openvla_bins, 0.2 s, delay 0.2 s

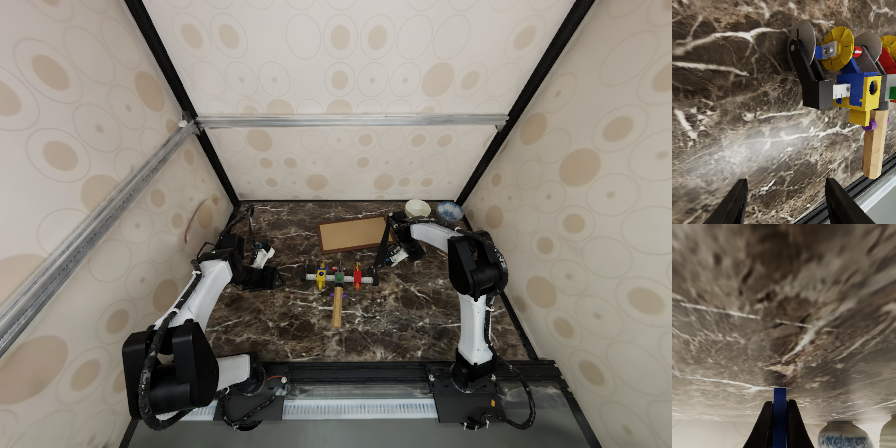R 322 127 899, 43 45 78, -34 -72 60, 7. L -198 195 717, 49 40 78, 87 -21 -44, 56. Camera 799, 0 -63 -77

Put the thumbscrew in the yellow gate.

128 121 120 128 128 128 0 128 128 128 128 128 128 150
